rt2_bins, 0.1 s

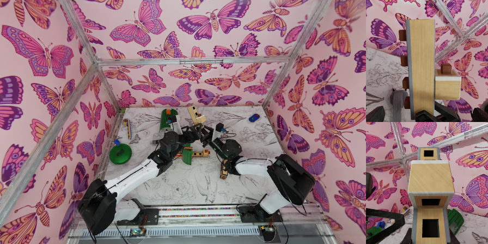R 356 -20 259, 76 62 20, 65 -72 -22, 31. L 339 21 292, 80 -59 -7, -37 -59 71, 94. Camera -105 73 888, 62 0 -78, -2 -100 -1

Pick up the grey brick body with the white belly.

0 128 128 128 128 128 128 255 128 128 128 128 128 128 1
